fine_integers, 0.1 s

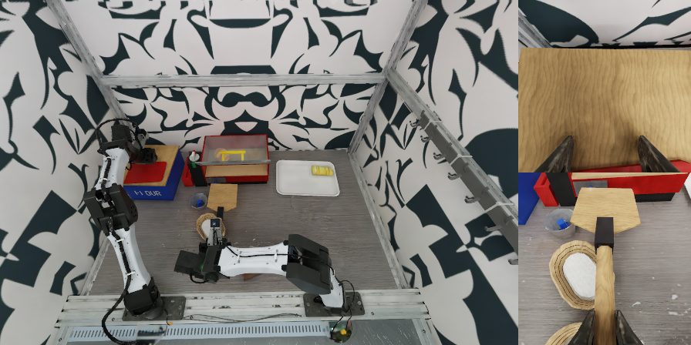R 197 93 117, 78 6 -62, 3 -100 -6, 19. L 576 439 144, 59 -3 -81, -4 -100 1, 59. Camera -120 -47 884, 63 -1 -78, -2 -100 0
19705,9309,11733,-27675,-51,-13434,1887,57563,43944,14427,29646,-553,9702,5885

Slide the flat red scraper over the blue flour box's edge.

20272,9008,12466,-27622,-140,-14982,0,57564,43944,14427,29635,-543,9714,5980
